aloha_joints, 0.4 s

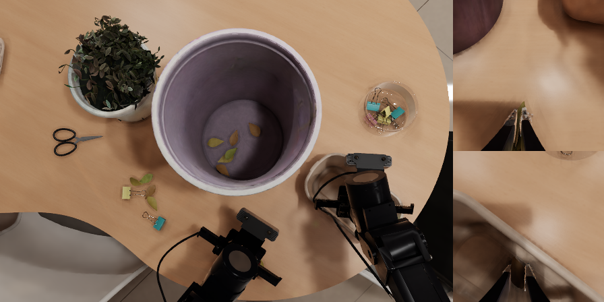R joints 18 126 96 -38 8 19, 489 -174 16, 36 -2 -93, -4 -100 0, 15. L joints -37 115 68 -5 -4 -3, 401 28 18, 51 -30 -80, -51 -86 0, 5. Camera 452 13 857, 13 9 -99, 4 -100 -8
[-0.647, 2.004, 1.186, -0.095, -0.070, -0.055, 0.06, 0.312, 2.195, 1.678, -0.662, 0.135, 0.329, 0.17]

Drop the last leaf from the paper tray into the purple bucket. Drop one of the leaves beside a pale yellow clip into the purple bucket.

[-0.652, 1.860, 1.163, -0.214, -0.072, -0.058, 0.00, 0.307, 2.143, 1.826, -0.873, 0.128, 0.325, 0.00]
